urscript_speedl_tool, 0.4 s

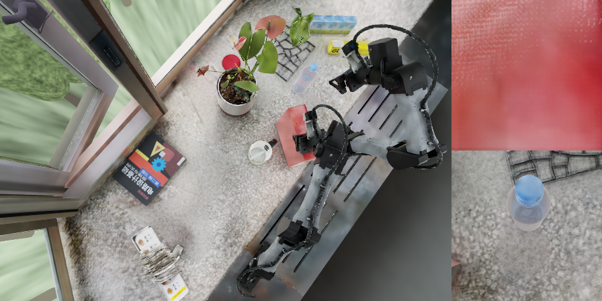R 410 855 430, -31 85 43, 81 0 58, 92. L 296 966 242, -17 84 52, 97 4 25, 67. Camera 1168, 0 98 19, 100 0 0

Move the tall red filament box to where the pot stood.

speedl(in_tool([0.000, 0.000, 0.000, 0.00, 0.00, 0.00]), a=5) # right
rq_move(0) # right
speedl(in_tool([-0.002, 0.000, 0.003, 0.00, -0.01, 0.00]), a=5) # left
rq_move(183) # left
